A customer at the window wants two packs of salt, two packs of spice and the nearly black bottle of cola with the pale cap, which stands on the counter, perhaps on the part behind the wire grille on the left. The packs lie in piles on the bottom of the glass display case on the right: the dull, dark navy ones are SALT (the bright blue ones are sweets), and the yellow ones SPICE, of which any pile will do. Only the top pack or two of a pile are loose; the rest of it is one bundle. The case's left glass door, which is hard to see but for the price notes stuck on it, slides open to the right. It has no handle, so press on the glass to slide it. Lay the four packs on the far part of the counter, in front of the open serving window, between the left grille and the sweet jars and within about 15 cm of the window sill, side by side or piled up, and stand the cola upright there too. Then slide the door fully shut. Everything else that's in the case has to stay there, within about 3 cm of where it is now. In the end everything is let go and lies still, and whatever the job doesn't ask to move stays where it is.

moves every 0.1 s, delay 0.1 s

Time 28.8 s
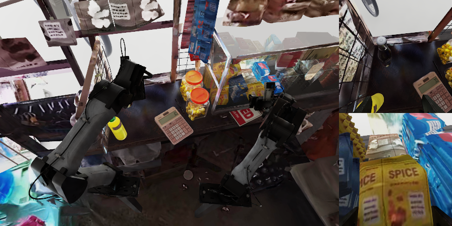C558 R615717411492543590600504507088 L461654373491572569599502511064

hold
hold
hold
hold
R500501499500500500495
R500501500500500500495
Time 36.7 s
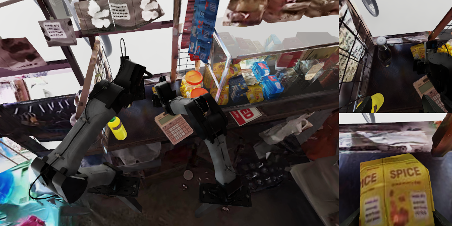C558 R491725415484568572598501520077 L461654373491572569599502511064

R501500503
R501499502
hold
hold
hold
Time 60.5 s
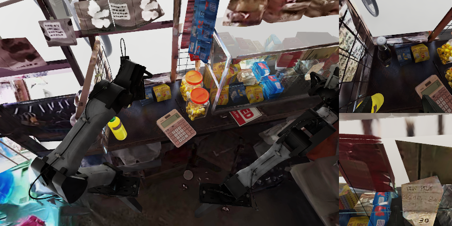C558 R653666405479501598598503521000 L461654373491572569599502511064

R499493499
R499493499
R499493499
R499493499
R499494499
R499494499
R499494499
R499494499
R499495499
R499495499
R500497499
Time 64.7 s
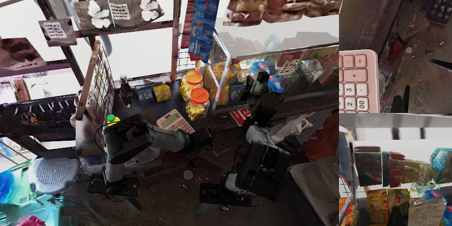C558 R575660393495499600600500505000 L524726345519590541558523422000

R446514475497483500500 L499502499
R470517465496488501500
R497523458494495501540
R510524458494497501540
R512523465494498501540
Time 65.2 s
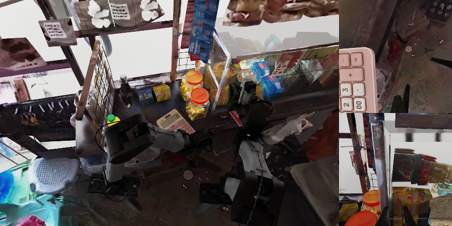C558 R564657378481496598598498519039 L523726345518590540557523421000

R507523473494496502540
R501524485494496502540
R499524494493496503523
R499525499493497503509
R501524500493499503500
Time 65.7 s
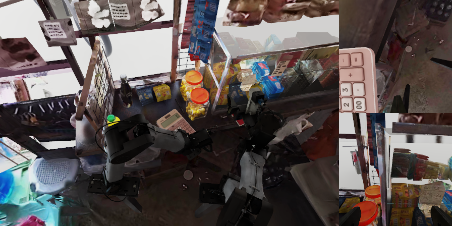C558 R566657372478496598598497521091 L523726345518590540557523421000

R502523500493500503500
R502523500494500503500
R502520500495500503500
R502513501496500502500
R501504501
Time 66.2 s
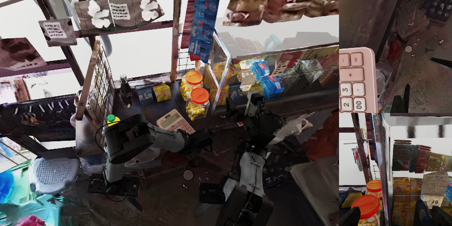C558 R566663371478500598598501522091 L523726345518590540557523421000

hold
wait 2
L498500503
L496500507
L492500511
L490499514
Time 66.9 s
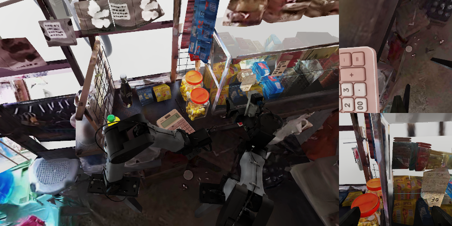C558 R566663372478501598598502522091 L522727346518590540558523422000

L490497512
L492495511
L495493508
L496491508
L499489506502501498500
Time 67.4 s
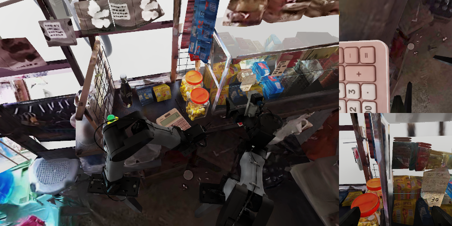C558 R566663372478501598598501522091 L517729350516591539557523421000

L502488505502500497500
L505483501502500497500
L507478498502500497500
L511465493502500497500
L517453491503499495500
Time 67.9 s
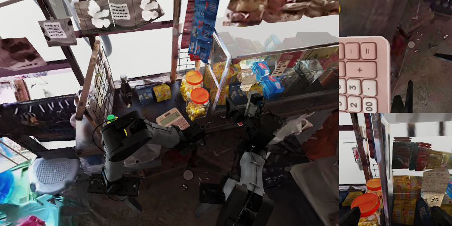C558 R566663372478501598598501522091 L515728348512592537555524420000

L521436494504499492520
L519426498505498491520
L506422501505497491540
L497422502504497491540
L494432502504498492540
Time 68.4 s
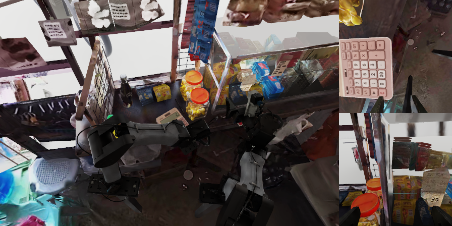C558 R566663372478501598598501522091 L515707344512592537555524420054

L497442504504498492538
L501461504503499493525
L503474504503499495509
L504481504503499495500
L504482504503499495500
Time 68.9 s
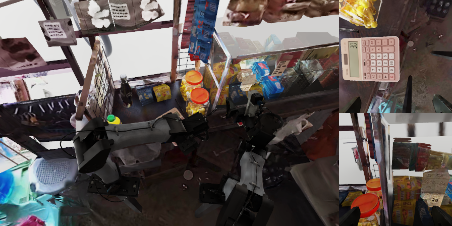C558 R566663372478501598598501522091 L513698343515591538555524420092

L504482505503499495500
L504482505503499495500
L504483504503499496500
L502488503502499497500
L500495502
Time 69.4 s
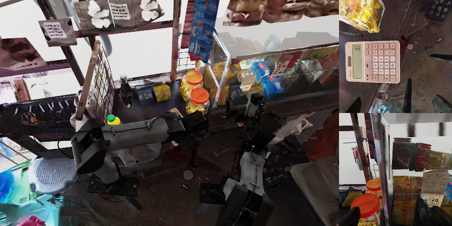C558 R566663372478501598598501522091 L515693344519590540557523421092

hold
hold
hold
hold
hold
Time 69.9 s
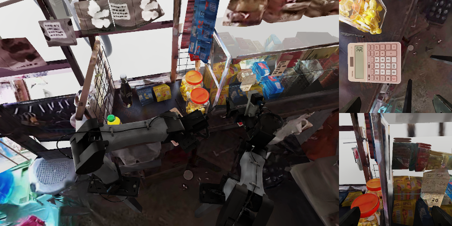C558 R566663372478501598598501522091 L514693345519590540557524421092

hold
hold
hold
hold
hold
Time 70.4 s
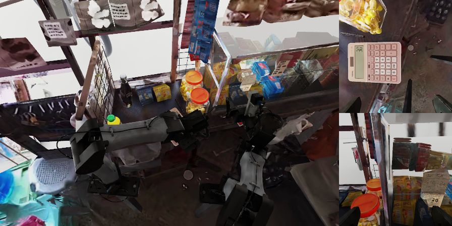C558 R566663372478501598598501522091 L514693345519590540557524421092

hold
hold
hold
hold
hold
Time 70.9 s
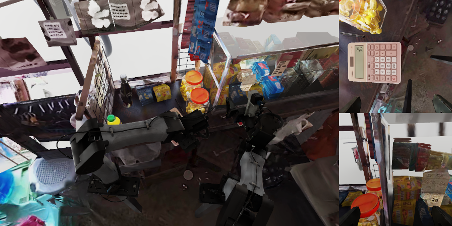C558 R566663372478501598598501522092 L514693345519590540557524421092

done
